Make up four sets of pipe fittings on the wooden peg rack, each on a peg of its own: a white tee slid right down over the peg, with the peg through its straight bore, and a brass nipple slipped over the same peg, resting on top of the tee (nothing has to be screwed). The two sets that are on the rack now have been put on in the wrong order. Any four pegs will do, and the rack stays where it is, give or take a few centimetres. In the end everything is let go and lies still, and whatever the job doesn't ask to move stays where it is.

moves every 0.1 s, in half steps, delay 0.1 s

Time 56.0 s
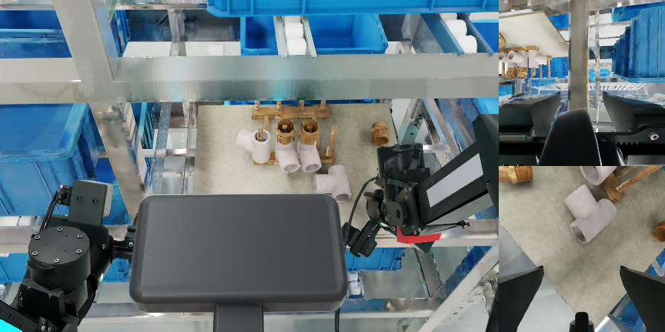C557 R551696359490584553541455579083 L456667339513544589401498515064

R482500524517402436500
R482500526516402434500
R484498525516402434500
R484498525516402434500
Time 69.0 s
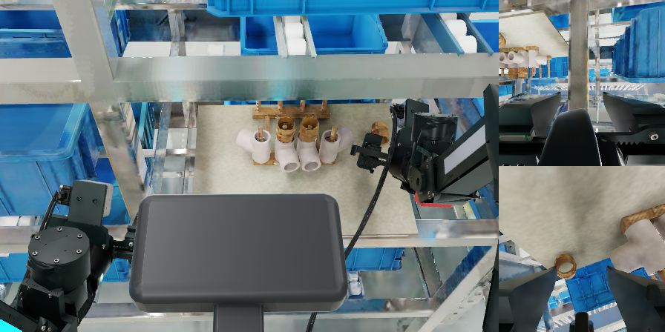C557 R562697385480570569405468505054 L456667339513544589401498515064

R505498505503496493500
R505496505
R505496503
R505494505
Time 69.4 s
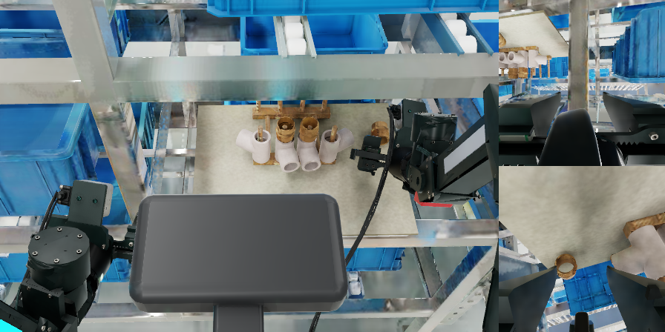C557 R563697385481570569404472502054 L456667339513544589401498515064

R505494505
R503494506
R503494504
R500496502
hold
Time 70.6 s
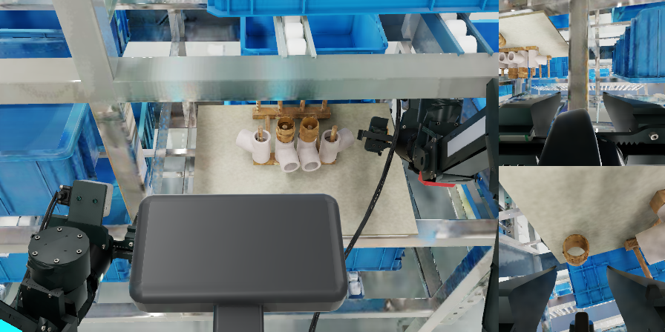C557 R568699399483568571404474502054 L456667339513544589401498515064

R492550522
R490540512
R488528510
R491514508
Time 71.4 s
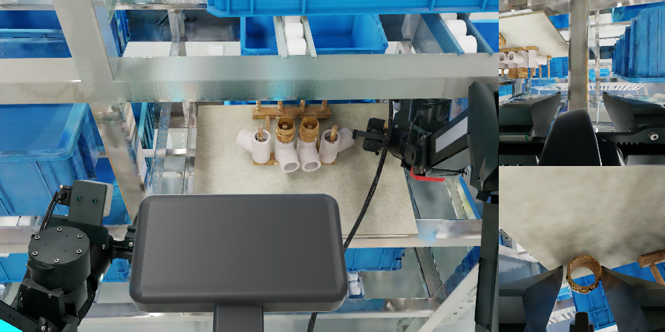C557 R567706403482569570404473501036 L456667339513544589401498515064

R496506499498500502485
R496506499498500500485
R496504499498500500485
R497504496
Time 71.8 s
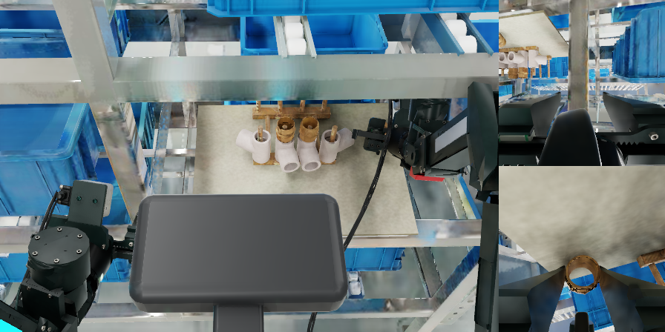C557 R567706403482569570404473501036 L456667339513544589401498515064

R497504496
R497504496
R499504496
R499484492
R500464488498500502490
R494450481500512522490
R489436484507524539490
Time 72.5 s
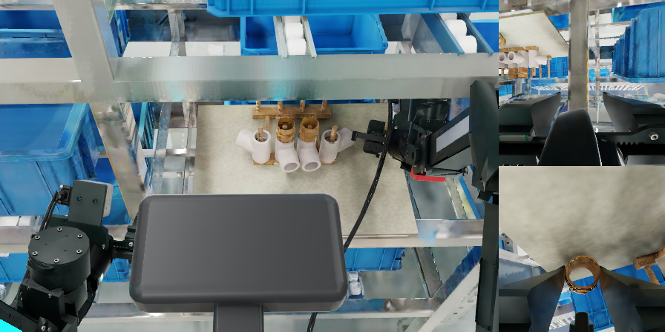C557 R566704399481571568405470505036 L456667339513544589401498515064

R480440477506538566490
R473446473504548585490
R469448477497550594490
R470446483491550595490
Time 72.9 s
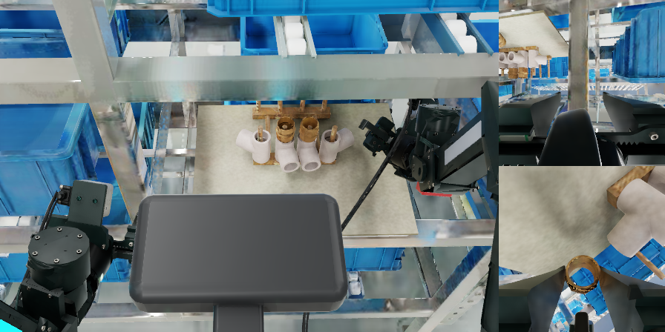C557 R560697391470562573433432530036 L456667339513544589401498515064

R471444495483552593490
R470448502472552591490
R466450502466550590490
R467454498461550589490
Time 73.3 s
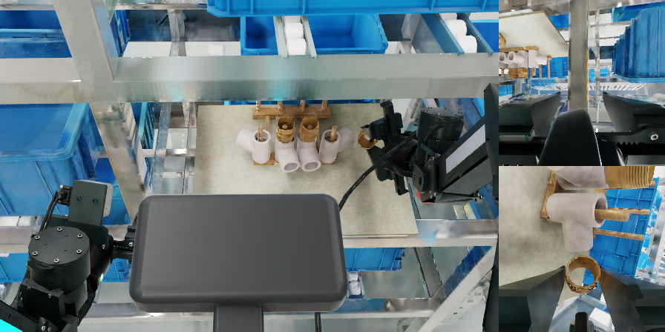C557 R555691390462555574484417554036 L456667339513544589401498515064

R468450494455548586490
R468444494453546584490
R466436492448544583490
R466434492446544581490
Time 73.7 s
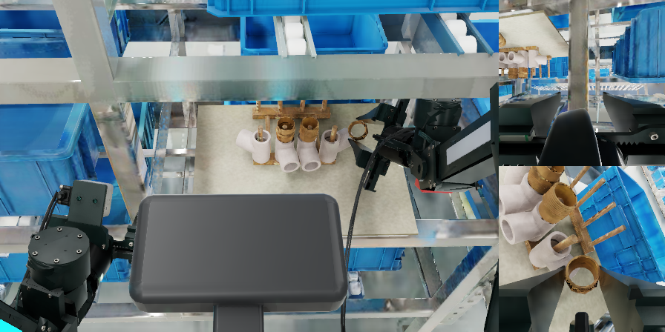C557 R548681388455556570548449572036 L456667339513544589401498515064

R466440494446540573490
R469450496449538566490
R474480501464526545490
R479502508480514526490
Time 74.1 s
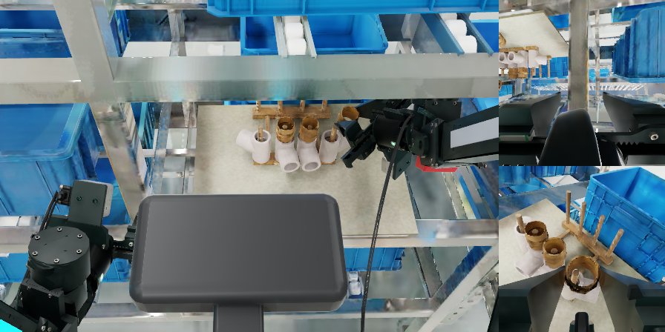C557 R542673388448557564575495566036 L456667339513544589401498515064

R488508510494506511490
R494504509
R498492511
R499488508
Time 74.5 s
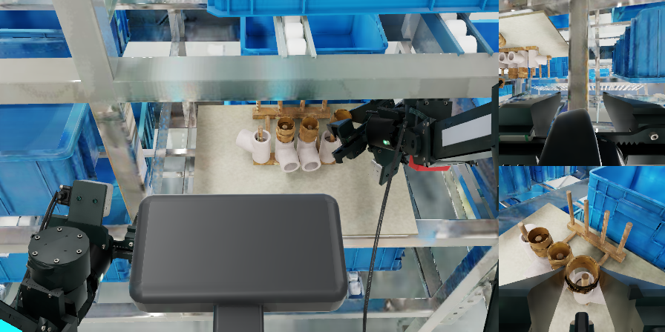C557 R540676388447558562577501564036 L456667339513544589401498515064

R501488508
R501488506
R501488506
R501490506
R501490506
R501492504
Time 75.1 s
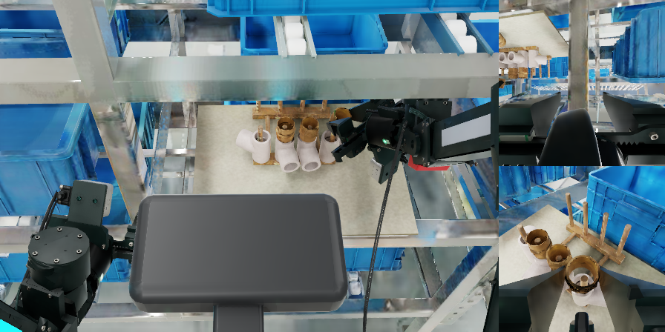C557 R540676389447557563577500564036 L456667339513544589401498515064

R500494502
R500496500
hold
hold
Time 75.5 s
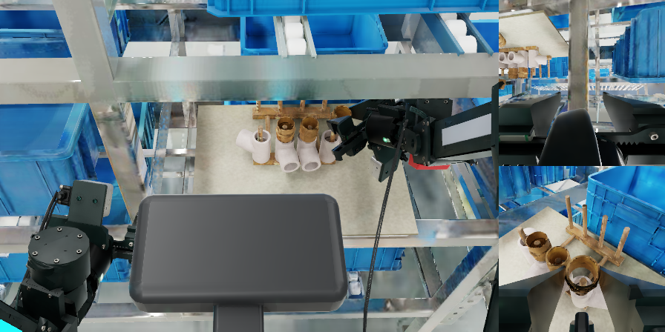C557 R540675389447556564577500564036 L456667339513544589401498515064

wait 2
R500506500
R500512500
R500518500
R500524500
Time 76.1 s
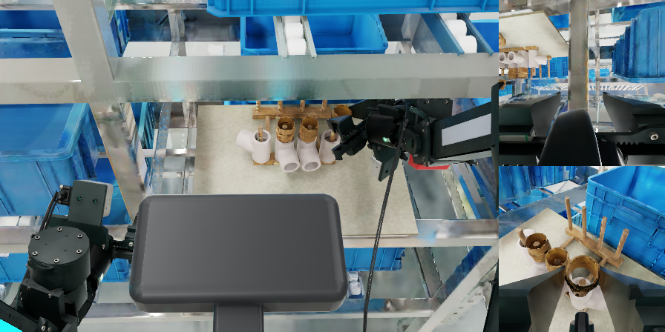C557 R540676390447556564577500564036 L456667339513544589401498515064

R500522500498498498490
R500520500
R500520500
R500522498
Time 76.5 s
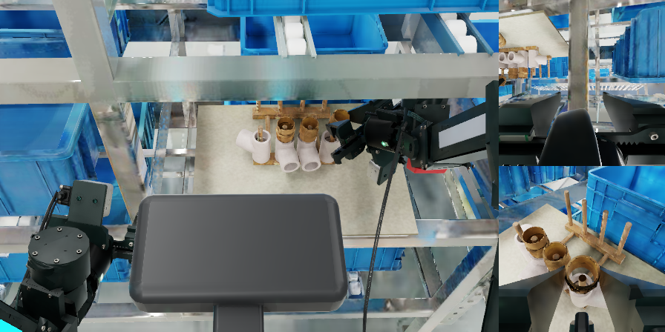C557 R540679390447556563577501564036 L456667339513544589401498515064

R498522500
R498520500
R498522498
R498520500
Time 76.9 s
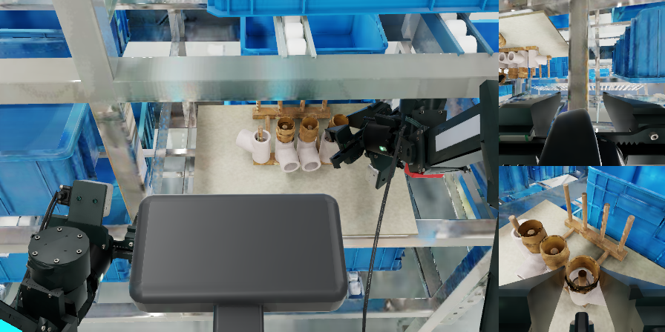C557 R540682390447556563577501564036 L456667339513544589401498515064

R498518500
R500514498500500498514
R498506498502500498507
R500506498
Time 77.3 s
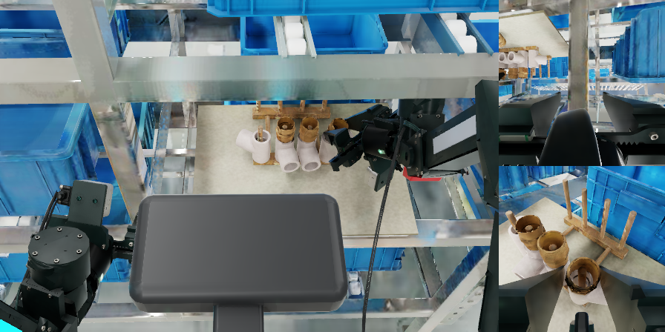C557 R540683390447556564577500564045 L456667339513544589401498515064

R499508496
R500508498
R499510496
R499508496
R500508498
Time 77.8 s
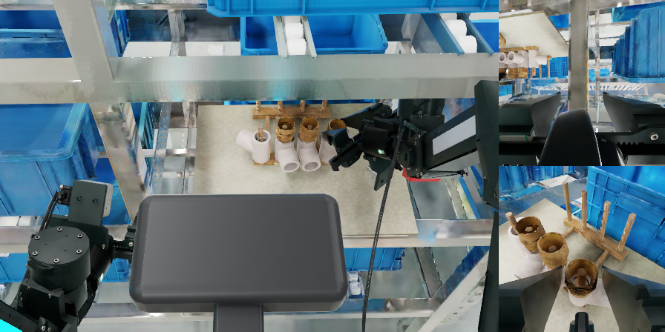C557 R540683390447556564577500564043 L456667339513544589401498515064

R502506498
R502506498
hold
hold
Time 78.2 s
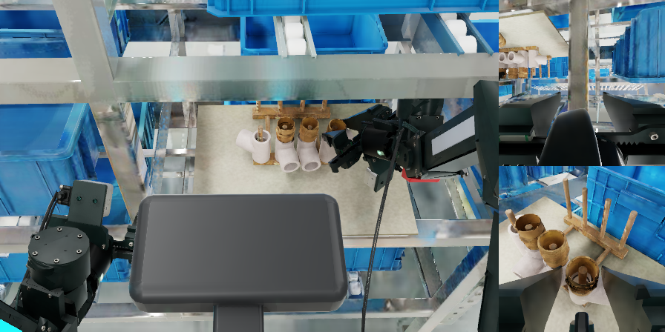C557 R540684390447556564577500564043 L456667339513544589401498515064

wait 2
R507490493
R515480483
R527458473
R534442465
R522454463513488481500
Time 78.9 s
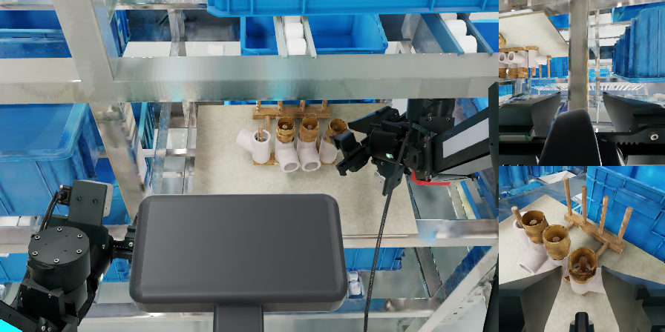C557 R545679385448557564577499563043 L456667339513544589401498515064

R508472464521480461500
R486504470531468435500
R476524478539460415500
R470532483538452408500
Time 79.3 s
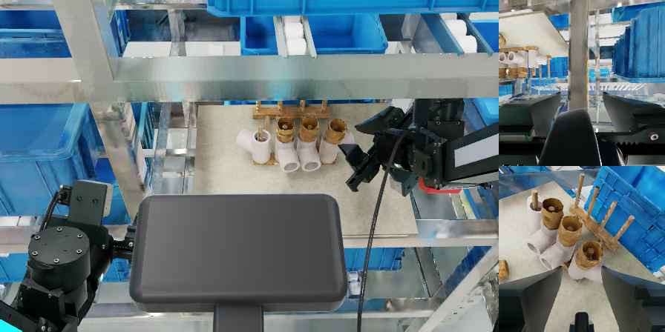C557 R544678378455562564563471572043 L456667339513544589401498515064

R475526486536450408500
R477522488530448409500
R477526486524446408500
R477528484516444410505
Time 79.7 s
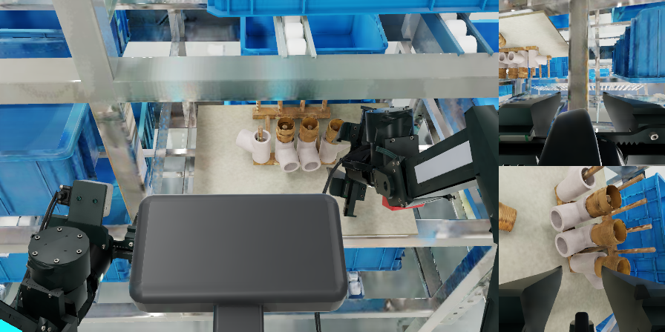C557 R537684374471570565510435575043 L456667339513544589401498515064

R478532482510442411505
R480530481504438414500
R480530481499436417500
R480530481494438424500
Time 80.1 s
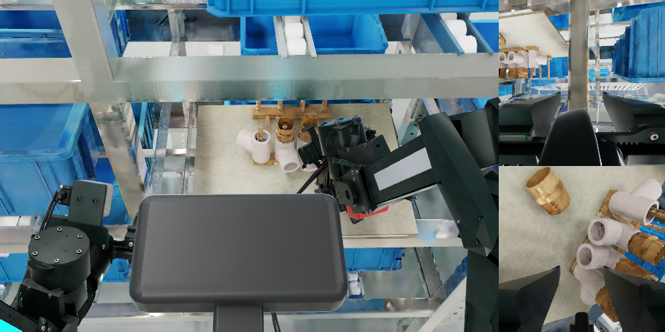C557 R531692370489580560442446561047 L456667339513544589401498515064

R480528481491442430500
R490516488494460454500
R499506494497478474500
R505500503500492488500
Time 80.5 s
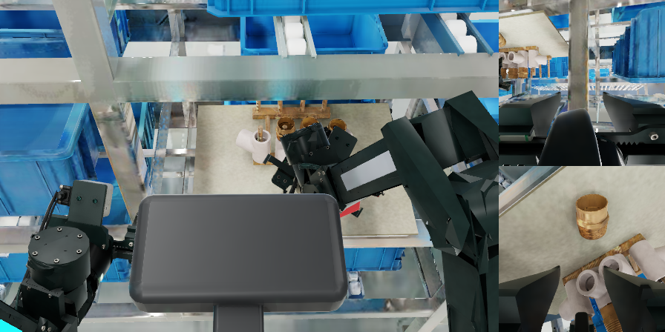C557 R528696366498584553414471542047 L456667339513544589401498515064

R503498506501498494500
R503496504
R503496504
R503496504
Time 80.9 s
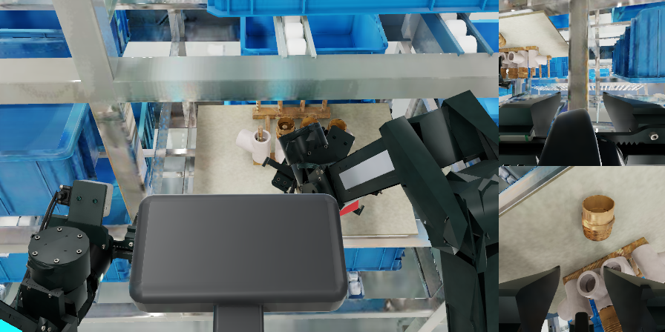C557 R529696366499585553413473541047 L456667339513544589401498515064

R501496504
R501496504
R501496504
hold
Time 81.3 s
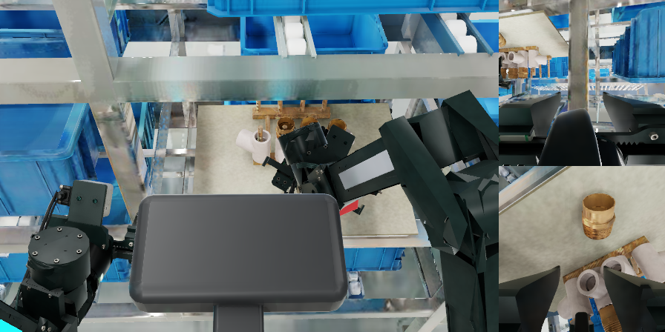C557 R529696367499584554413473541047 L456667339513544589401498515064

hold
R478502480
R454508458
R443522454
R449532465
R478542492
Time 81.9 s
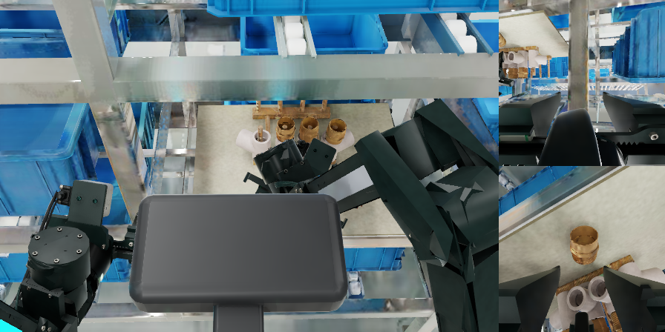C557 R520699360499584554412474540047 L456667339513544589401498515064

R496548509
R504536520
R503524516
R500512510
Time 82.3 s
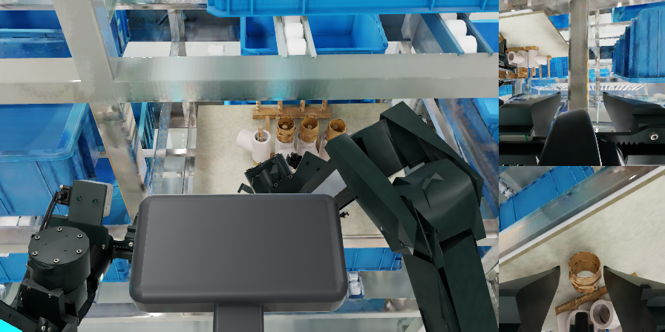C557 R519706361500584554413474541047 L456667339513544589401498515064

R499506504
R500504502500500502473
R500504500500500502473
R502504500500500502485
